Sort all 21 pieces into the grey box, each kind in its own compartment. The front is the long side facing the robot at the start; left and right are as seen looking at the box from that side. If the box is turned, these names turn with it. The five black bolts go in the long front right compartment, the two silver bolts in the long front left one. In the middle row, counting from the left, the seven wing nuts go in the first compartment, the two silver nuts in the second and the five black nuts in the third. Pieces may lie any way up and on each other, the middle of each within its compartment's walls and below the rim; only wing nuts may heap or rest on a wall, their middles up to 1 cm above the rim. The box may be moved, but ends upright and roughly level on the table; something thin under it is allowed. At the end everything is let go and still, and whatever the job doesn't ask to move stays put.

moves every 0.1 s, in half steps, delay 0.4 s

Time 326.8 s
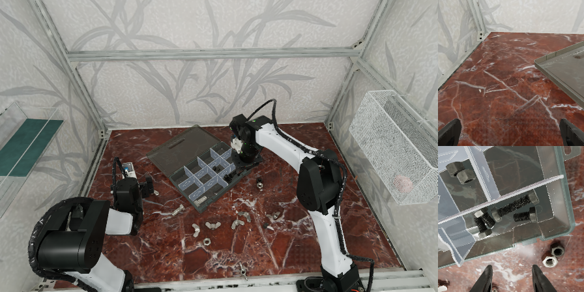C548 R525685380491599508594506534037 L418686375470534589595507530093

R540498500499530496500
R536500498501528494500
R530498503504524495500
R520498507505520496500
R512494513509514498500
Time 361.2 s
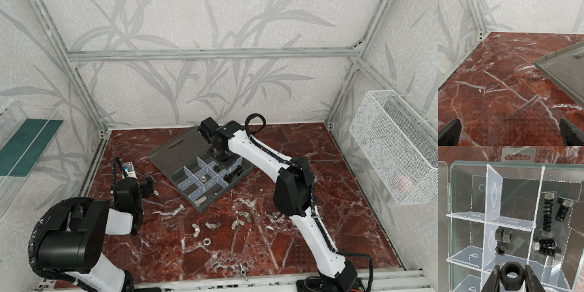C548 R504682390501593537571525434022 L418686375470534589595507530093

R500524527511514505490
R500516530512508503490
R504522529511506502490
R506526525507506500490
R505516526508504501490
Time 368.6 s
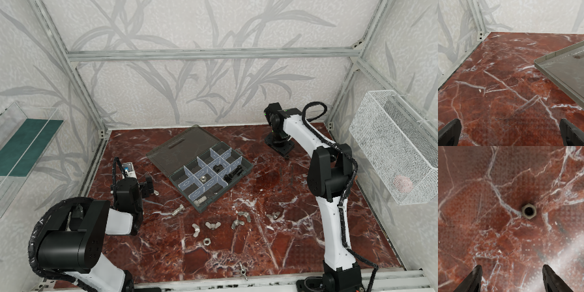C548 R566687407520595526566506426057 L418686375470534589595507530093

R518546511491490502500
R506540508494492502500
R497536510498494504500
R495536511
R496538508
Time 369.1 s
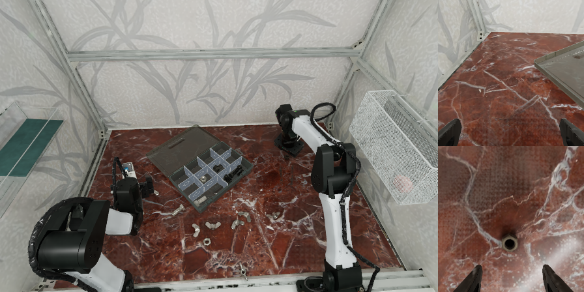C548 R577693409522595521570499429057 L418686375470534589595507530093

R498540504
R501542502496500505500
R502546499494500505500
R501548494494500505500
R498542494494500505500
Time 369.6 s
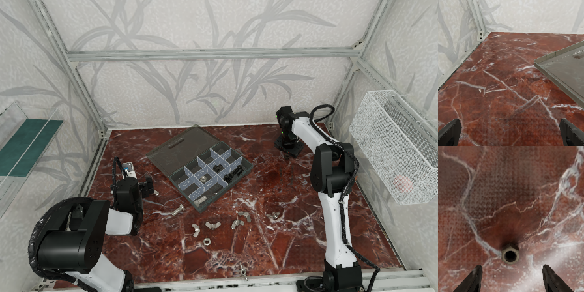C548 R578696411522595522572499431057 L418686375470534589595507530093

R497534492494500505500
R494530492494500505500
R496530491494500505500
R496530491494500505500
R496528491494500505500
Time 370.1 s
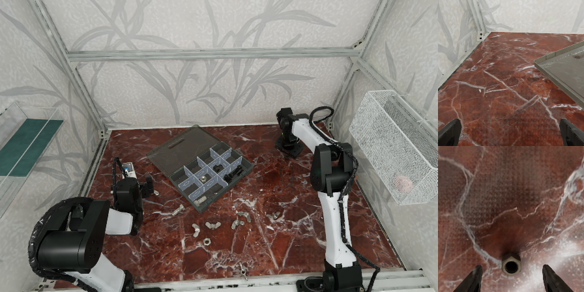C548 R578699412522595522572499431057 L418686375470534589595507530093

R497526492495500504500
R497522492
R499512496
hold
hold
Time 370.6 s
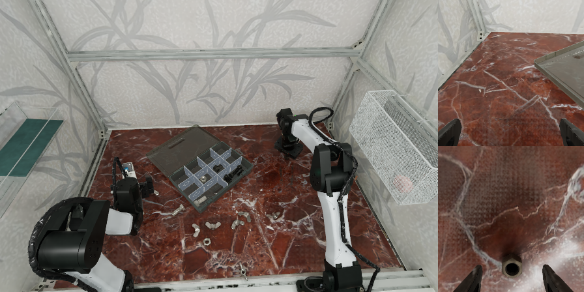C548 R578701412521595521572499431057 L418686375470534589595507530093

hold
hold
hold
hold
hold
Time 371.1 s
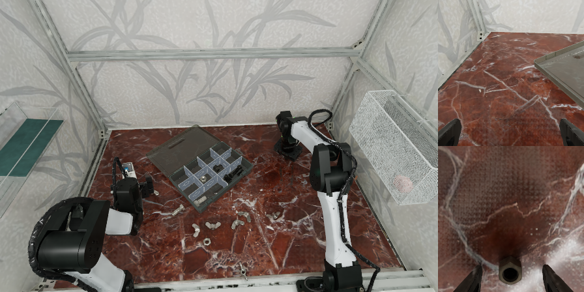C548 R578703411520596520572499431057 L418686375470534589595507530093

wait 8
R499496498500500500460
R499496498500500500460
R499494498500500500460
R499492498500500500479
R499492498500500500480
R498492497500500500480
R494470492
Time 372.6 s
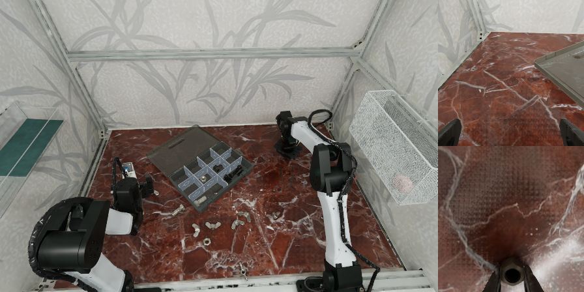C548 R578703411520596520572499431020 L418686375470534589595507530093

R489450488
R484422482
R481394481
R463382487506498508490
R448384491508498514490
R428404486507498520490
R413424480504498522490
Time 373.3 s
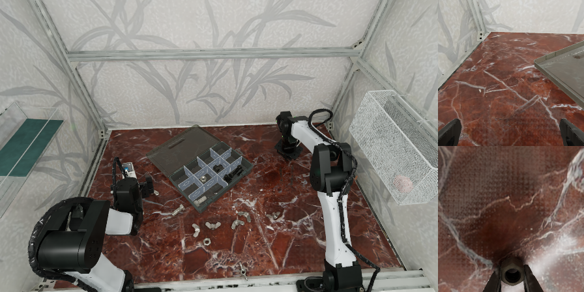C548 R578702409521597516572496431020 L418686375470534589595507530093

R408438476502498523490
R402438478505498524490
R401436481506498525490
R400434482509500526490
R423436490508500521490
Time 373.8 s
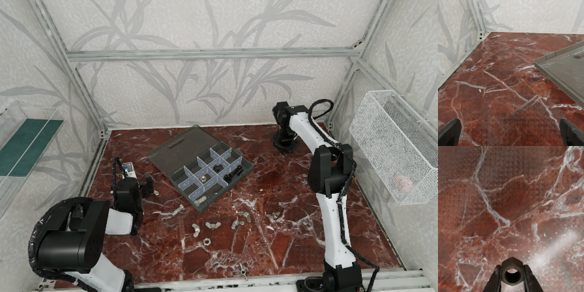C548 R569689406514598516573501432020 L418686375470534589595507530093

R422440488508502521490
R417440489509502523490
R407448484508500524490
R421450486507500520490
R415446488508500521490
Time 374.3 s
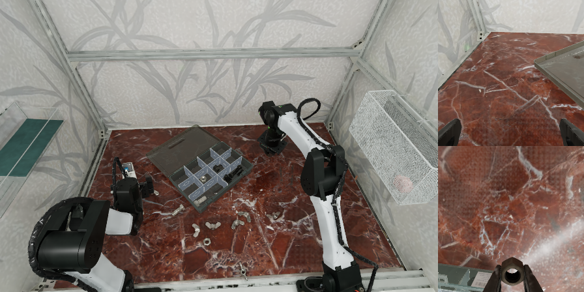C548 R552686402503599515574507433020 L418686375470534589595507530093

R413448490509500523490
R405454485506500525490
R421464486505500521490
R416464490507498522490
R413470490507500522490
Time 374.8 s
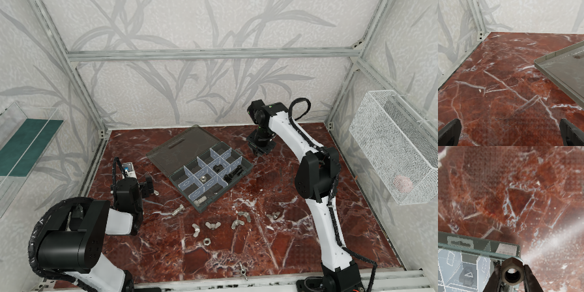C548 R539682399495599516573515433020 L418686375470534589595507530093

R400470492507500527490
R413470497508498524490
R409476497508498524490
R407484499506498525490
R398494496506500528490
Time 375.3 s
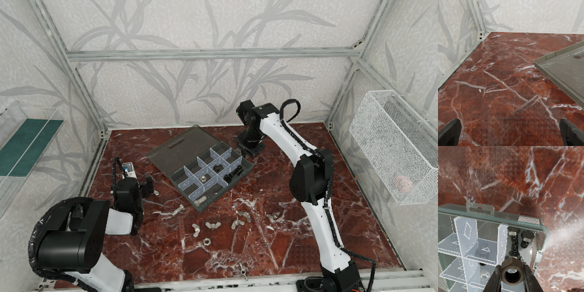C548 R525680395486598515572521434020 L418686375470534589595507530093

R414498498504498522490
R416512497501498524490
R420528496498498524490
R430548499497498520490
R442560498496498515490
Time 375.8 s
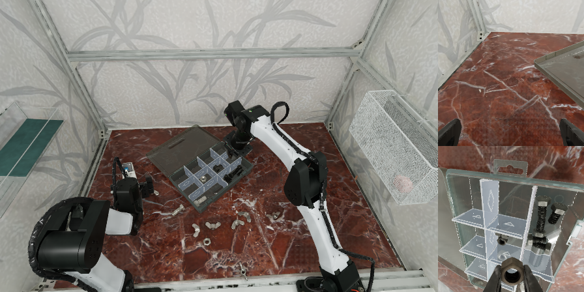C548 R511677392475595518570530435020 L418686375470534589595507530093

R454550502498498511490
R462546506500498510490
R466540508502498509490
R468538506503498508490
R468538504502498506490
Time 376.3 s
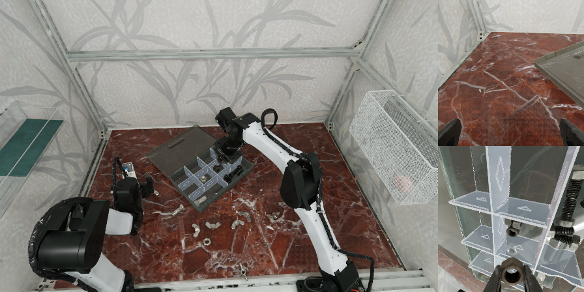C548 R501683390468593515567534434020 L418686375470534589595507530093

R470534502502496506490
R471530504502496506490
R474528502
R474530502
R474530499
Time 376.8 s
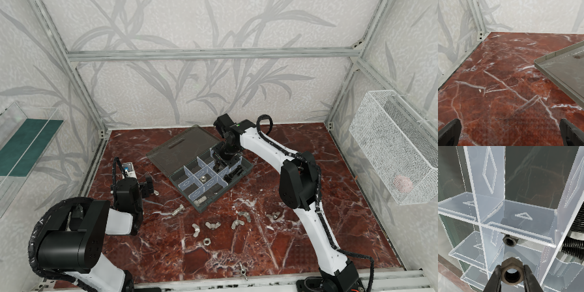C548 R499690390467593515567535434020 L418686375470534589595507530093

R476526501
R477520499
R478514501
R480512500
R480512500
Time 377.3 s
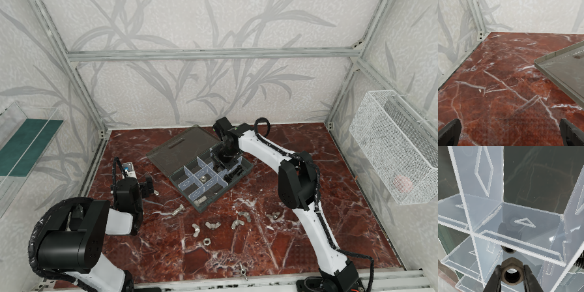C548 R498693390466593515567535434020 L418686375470534589595507530093

R480512500
R482512499
R487506499
R494498502
R498494504
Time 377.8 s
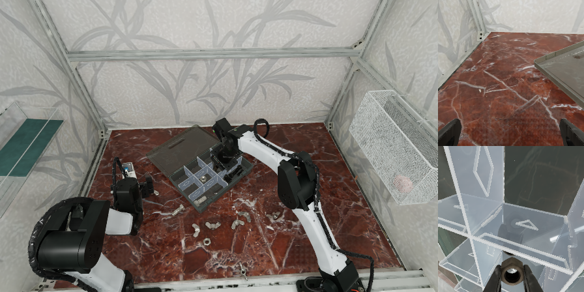C548 R497694391466593516567536435020 L418686375470534589595507530093

R501494504
R502494503
R501494502
R502494503
R501494502
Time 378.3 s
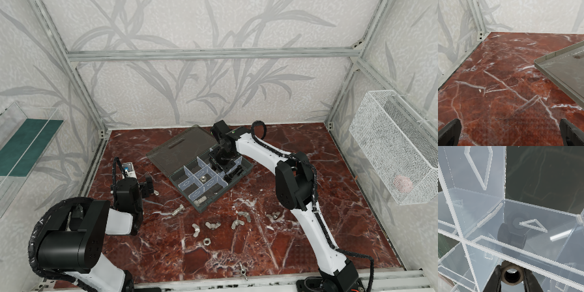C548 R495696390464592515567536435020 L418686375470534589595507530093

R501494502
R501494502
R501494502
R501496502
R501496502
R501496502
R501496502
R500496500
R500496500
R500496500
R501496502
R501494502499500498514 L505490496488504504500
R500494500499500498508 L508482494479508508500
R500496500499500498506 L521478487467514512500
R504510495 L533482484459518515500
R511494495 L544508468447522516493
R516472498499500498500 L552528457439524518493
R518444501 L551536451439526518482
R523426501 L547532448443524517486
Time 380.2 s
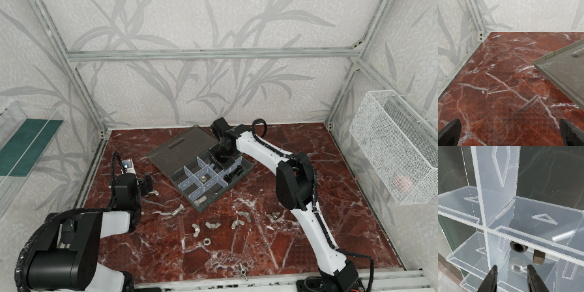C548 R495693391463592516567538436027 L419681374470539587596511528093

R522424503501500502500 L534526455455520513492
R531438495499498498500 L538522454455522513486
R539460482494498492500 L544518452454524512486
R559468469492496489500 L552512452455528510478
R576466464495496489500 L551514451454530509485
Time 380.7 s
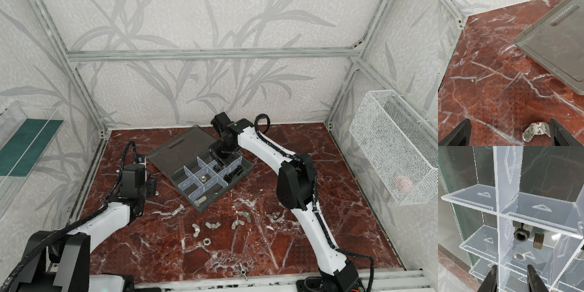C548 R496685392463591517566539435027 L428681369478560577597524509073

R574472466497496490500 L536518454462524508492
R580474464498496491504 L532518456463522507486
R577480466501496492500 L534520458465522506486
R584490463500496490500 L538520460464524504492
R562488477502496493500 L528516467471520504500
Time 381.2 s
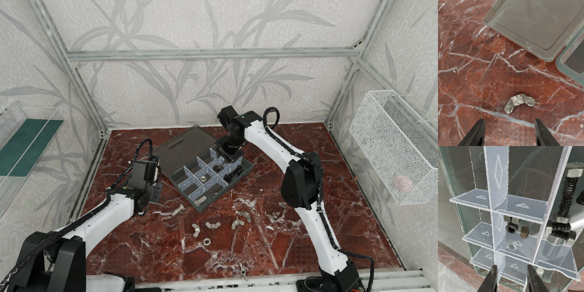C548 R505680389467594513567533433027 L437683363485575565595529488045

R563488481502496493508 L528516467471520504500
R568492477504494492508 L528518464471522504500
R583498464500494490505 L536518464470524502500
R569494472502496493500 L526514468474520502500
R568490475502496493508 L528514467474520502500
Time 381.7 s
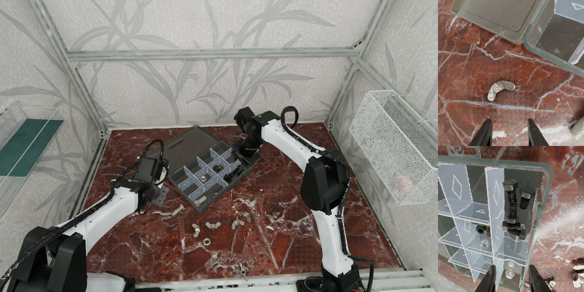C548 R519678382472596509568527432032 L443684359490584554592528472032

R569494472502494493508 L530514466471522501500
R582500462500494490500 L534516462468526501500
R566500469501494492500 L525514467473522500500
R569500469501494492508 L524516465473522500500
R570502466501494492508 L526516464472524499500
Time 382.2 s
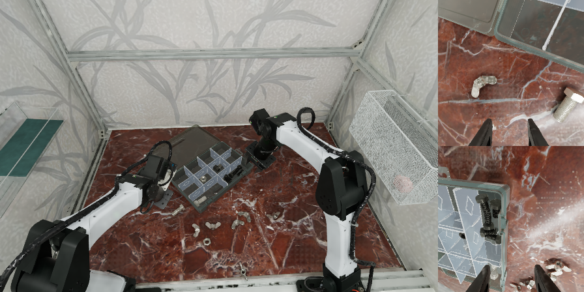C548 R532678378476597508569523431044 L448686355495590544588525459032

R582506457497494490500 L531518465470528500500
R568502467498494491500 L525514467474524499500
R568502467498494491506 L522514466473524497500
R572506460497492490506 L521516465473524497500
R584510448495492489500 L525518467470528497500
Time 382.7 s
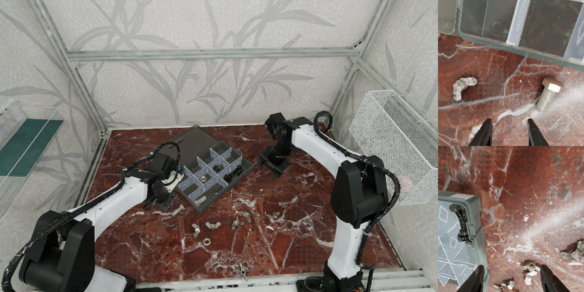C548 R545678372479598507570520431053 L453688352501594533582518446032

R569506459496494491500 L521516467473522497500
R569504459496494491500 L516520471475522496500
R570506454495492489500 L513522473478520497500
R583510444492492489500 L511528475478520497500
R567508453493494490500 L509522476480516497500
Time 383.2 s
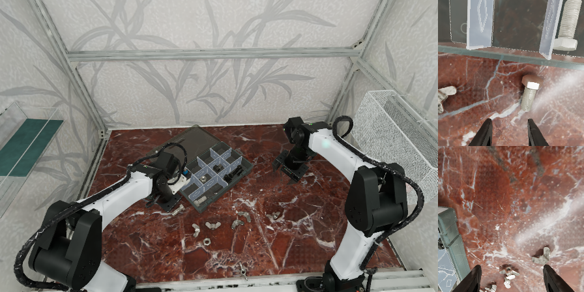C548 R560678367483598507570517431059 L457691350506597522575510434032

R567506453493494490500 L507512480483512497500
R569508449492492489500 L504504482488508497500
R581508441490492490500 L503500483489506498500
R565506450490492490500 L501502482488504501500
R559506452490492490500 L500502483488502501500
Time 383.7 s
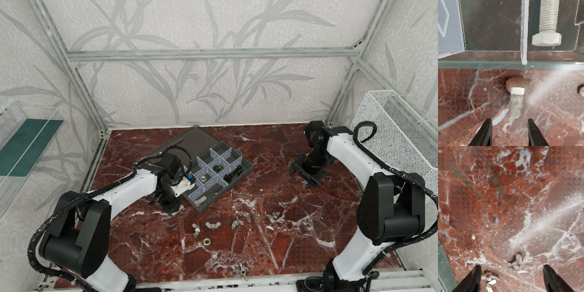C548 R573678362487599507570514430059 L460695348510599514568504427032

R550506453490490490500 L498504484490502500500
R552506449488492491500 L499504486493502500500
R552504452490494493500 L498502491
R540506456490492493500 L498502494
R529504461488492494500
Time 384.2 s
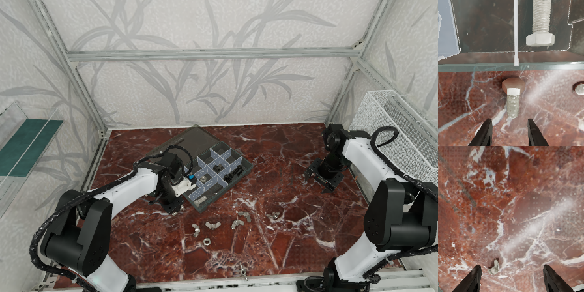C548 R586678357492600506571510431059 L460694347511599511566501425032

R523504463488492494500
R520500466489494495500
R519498469491496494500
R518496470491496494500
R516494471492496493500
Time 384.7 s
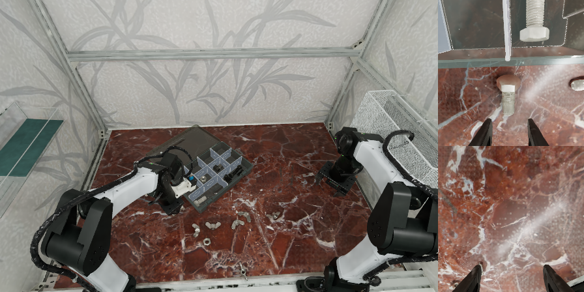C548 R594677353496600504572506431059 L460695346511599509566500425032

R515494474494496495500
R511494477495496496500
R507496480493498498500
R504498482494498499500
R503498483494498499500
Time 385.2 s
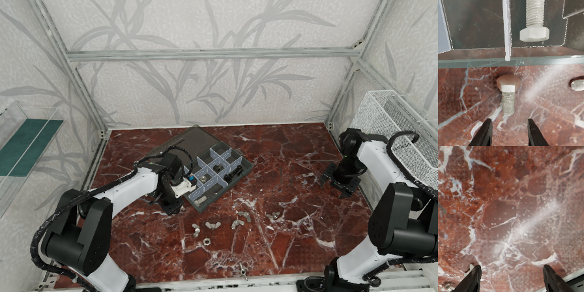C548 R597677351498600502573503432059 L460695346511599509566500425032

R504498485
R501498484
R502498486
R502498489
R501500494
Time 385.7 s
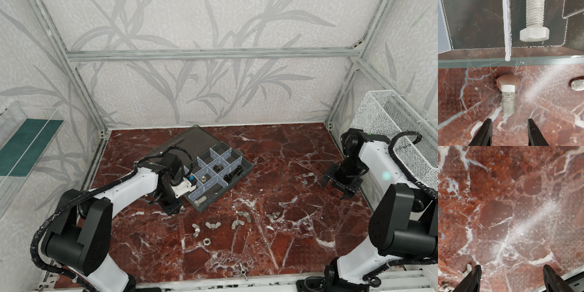C548 R598677350499600501573502432059 L460695346511599509566500425032

R499502496
R499504498
hold
hold
hold
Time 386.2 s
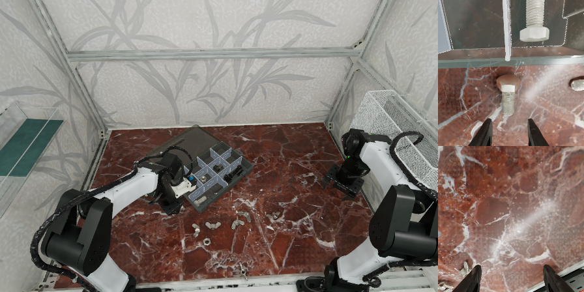C548 R599676348499600500574500432059 L460695346511599509566500425032

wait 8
L503506508500508500500
L506514515500514500500
L507524517500514500500
L509528518502510499500
L510524517503506498500
L508514514503504498500
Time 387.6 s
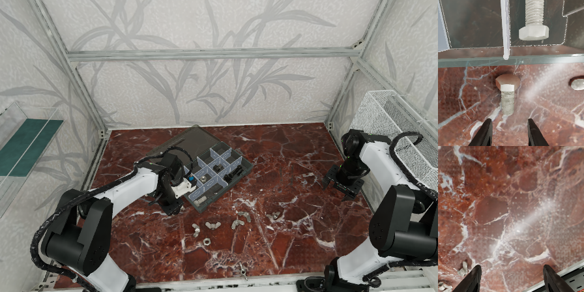C548 R599676348499600499574500432059 L460695346511599508565499424032

L506516508
L506518505
L506522505
L506524505
L506522505
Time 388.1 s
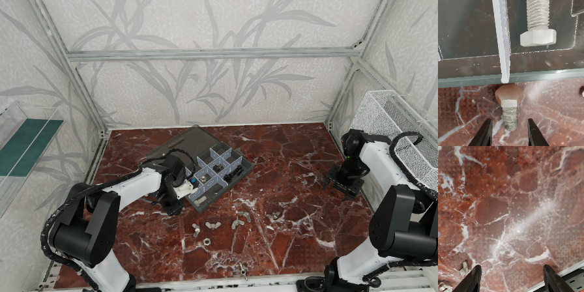C548 R599676348499600499574500432059 L461699347511599508562499421032

L506516505
L506510505
L504506505
L505504504
L504506502
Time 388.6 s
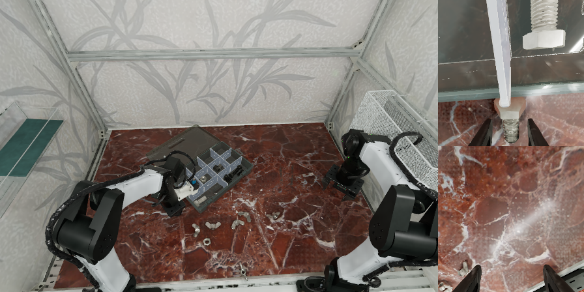C548 R599676348499600499574500432059 L461702348510599507562499421032

L504506502
L502504503
hold
hold
hold
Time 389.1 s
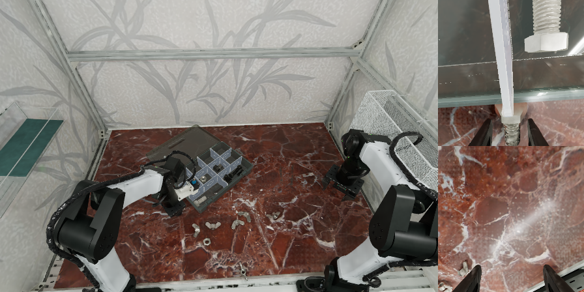C548 R599676348499600499574500432059 L461703348511599508562500421032

hold
L503498500500500497468
L503496500500500497468
L500496500502500499486
L500496500500500500486
